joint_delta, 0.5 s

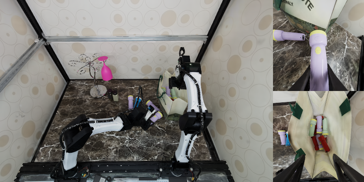R joints -3 113 131 -88 0 1, 420 -326 266, 34 -2 -94, -7 -100 0, 72. L joints -60 115 75 0 7 -13, 263 -168 95, 28 -71 -64, -80 -54 24, 35. Camera -120 -59 878, 64 -2 -77, -1 -100 1

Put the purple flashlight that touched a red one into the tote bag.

R534507539467380544500 L519356364656438282485
